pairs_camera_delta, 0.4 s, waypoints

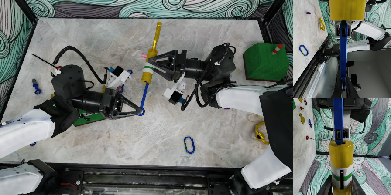R 19 -100 559, -99 -13 0, 4 -27 -96, 28. L -27 36 520, 98 20 -1, 5 -28 -96, 6. Camera 698, -2 -42 -91

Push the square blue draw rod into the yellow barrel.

R: position x=+0 y=+2 z=-1 rotation rx=+0.0 ry=-0.2 rz=-0.7 grip=-28 | L: position x=-1 y=+4 z=+1 rotation rx=+1.6 ry=-0.6 rz=-2.1 grip=-6
